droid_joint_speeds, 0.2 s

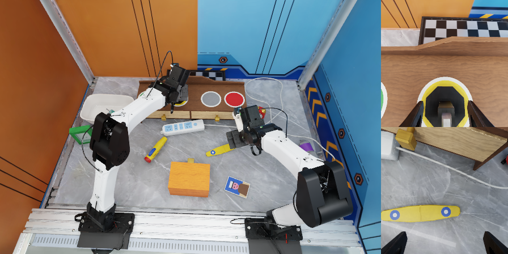R joints 18 84 54 -30 2 -1, 334 -196 102, 47 12 -88, 32 -95 4, 90. L joints -31 123 109 -35 -21 -23, 520 71 162, 70 1 -72, 1 -100 0, 54. Camera -134 -26 905, 54 4 -84, 4 -100 -2

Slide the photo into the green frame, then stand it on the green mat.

[-0.10, -0.40, -0.28, -0.29, -0.28, -0.71, 0.04, -0.05, -0.25, -0.14, -0.14, -0.04, -0.05, 0.43]
